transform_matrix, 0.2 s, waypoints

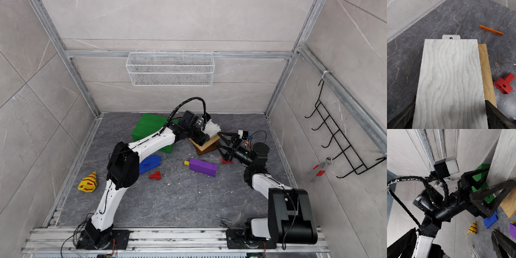R 347 -184 229, 63 78 1, 4 -2 -100, 92. L 461 -117 133, 46 -55 -70, -77 -64 0, 78. Camera -138 -54 877, 65 -1 -76, -1 -100 1
right matrix: 0.775 0.038 0.631 0.347 -0.630 -0.016 0.776 -0.184 0.040 -0.999 0.011 0.229; gripper: 0.092
left matrix: 0.444 -0.770 0.458 0.461 -0.538 -0.638 -0.551 -0.117 0.717 -0.002 -0.697 0.133; gripper: 0.078

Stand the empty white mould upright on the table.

right matrix: 0.813 0.035 0.581 0.340 -0.582 0.021 0.813 -0.168 0.016 -0.999 0.037 0.252
left matrix: 0.451 -0.769 0.452 0.460 -0.545 -0.639 -0.543 -0.116 0.707 -0.002 -0.707 0.129; gripper: 0.071
